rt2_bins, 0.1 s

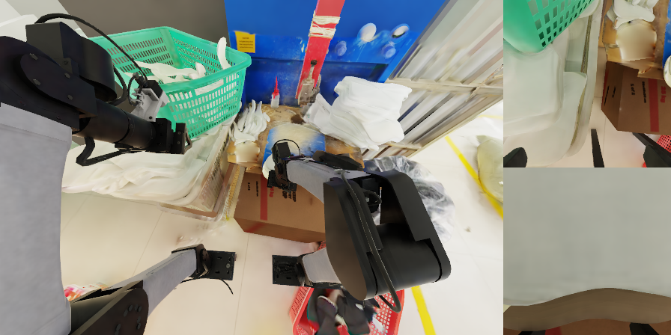R 311 -105 5, 23 -3 -97, -13 -99 0, 68. L 274 218 311, 49 0 -87, 0 -100 0, 92. Camera 47 -17 583, 51 7 -86, 6 -100 -4

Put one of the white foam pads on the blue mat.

0 130 128 128 128 128 128 66 128 128 128 128 128 128 0
